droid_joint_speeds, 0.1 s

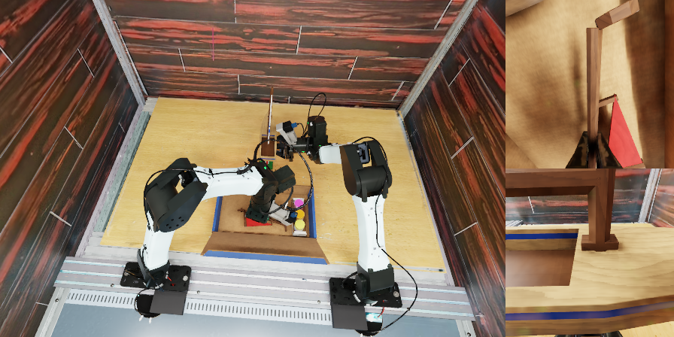R joints 16 137 85 25 -72 -25, 458 -4 95, -1 99 -15, 100 0 -1, 20. L joints -55 113 78 -53 -1 52, 211 9 36, 2 -2 -100, -96 29 -2, 7. Camera -159 16 883, 55 3 -84, 7 -100 1

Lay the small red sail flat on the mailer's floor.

[0.00, 0.00, 0.00, 0.00, 0.00, 0.00, 0.93, 0.00, 0.01, 0.03, -0.03, -0.01, 0.00, 1.00]
